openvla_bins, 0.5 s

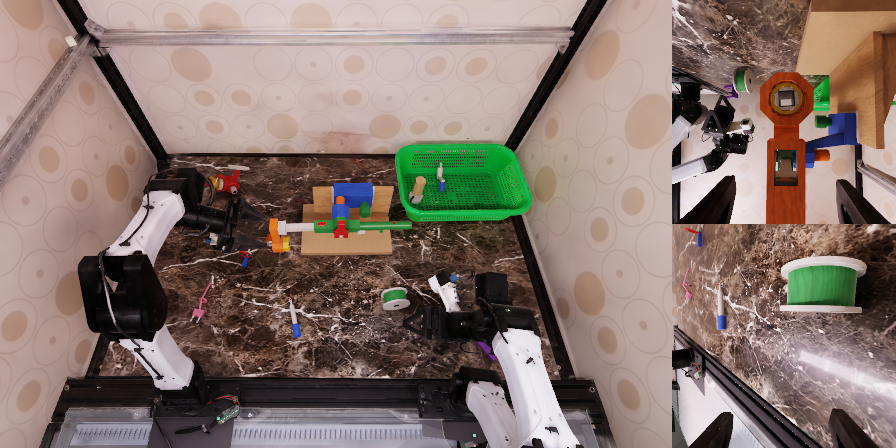R 186 231 810, -70 19 69, 71 29 64, 61. L -182 17 842, 87 24 43, -2 -86 51, 64. Camera 912, 0 -53 -85

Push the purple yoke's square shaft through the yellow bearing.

176 128 124 148 148 88 174 128 128 128 128 128 128 181
